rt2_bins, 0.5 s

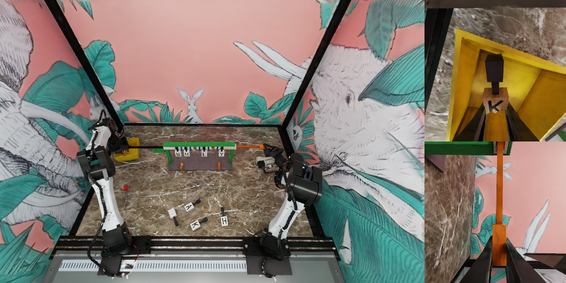R 448 -348 160, 84 55 -1, 2 0 100, 18. L 494 464 36, 14 -5 -99, 50 -86 12, 29. Camera -118 -55 897, 63 -1 -78, 0 -100 1

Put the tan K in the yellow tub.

0 128 128 128 128 128 128 214 128 128 128 128 130 128 184
